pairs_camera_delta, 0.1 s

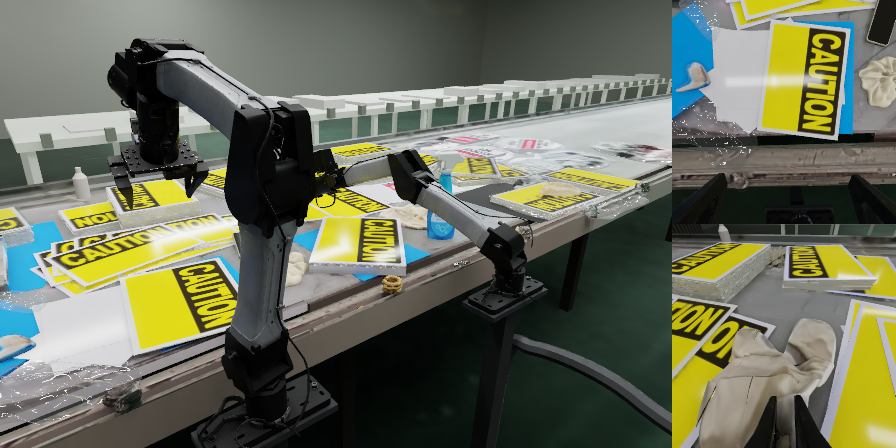R -150 -94 1466, -72 18 67, 63 -25 74, 15. L -301 -48 762, -25 70 66, 82 -21 53, 95. Camera 534, 0 -93 -36

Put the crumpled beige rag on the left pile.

R: position x=-4 y=-75 z=-40 rotation rx=+5.7 ry=-2.2 rz=+4.5 grip=-15
